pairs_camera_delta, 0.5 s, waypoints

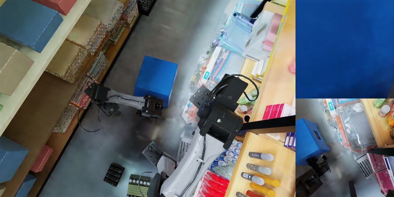R 227 21 588, 32 -9 94, 70 69 -17, 92. L 22 -11 1307, 22 -71 67, -11 67 74, 61. Camera 1359, 0 -24 -97

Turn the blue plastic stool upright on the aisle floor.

R: position x=+0 y=+0 z=+0 | L: position x=-3 y=+1 z=+4 rotation rx=+1.0 ry=-1.2 rz=+0.9 grip=+31
